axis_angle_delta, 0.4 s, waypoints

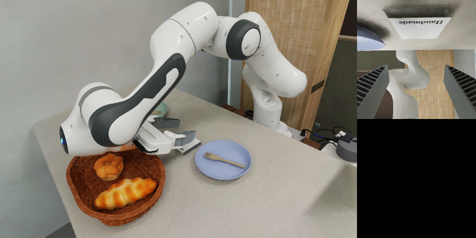R 401 -65 77, -91 2 -41, -2 -100 1, 84. Camera 745 412 514, -47 -69 -56, -78 62 -11

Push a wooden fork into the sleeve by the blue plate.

position: -1.0 3.9 2.1; rotation: -0.58 -0.70 -0.42 18.3; gripper: 7.0
